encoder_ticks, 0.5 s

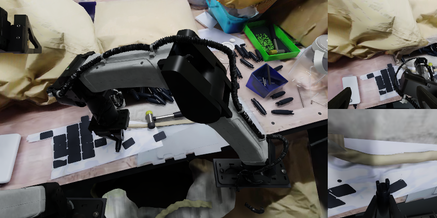R joints 74 132 110 -78 -6 74, 174 101 35, -18 -10 -98, -20 -97 13, 17. L joints 13 77 99 -83 5 10, 280 253 307, 48 -9 -87, -18 -98 0, 94. Camera -83 16 553, 53 -12 -84, -20 -98 1
2890,3550,3296,1165,1976,2885,17,2197,2919,3170,1101,2110,2164,94

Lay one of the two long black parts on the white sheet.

2894,3556,3275,1182,1977,2896,0,2197,2919,3170,1101,2110,2164,94
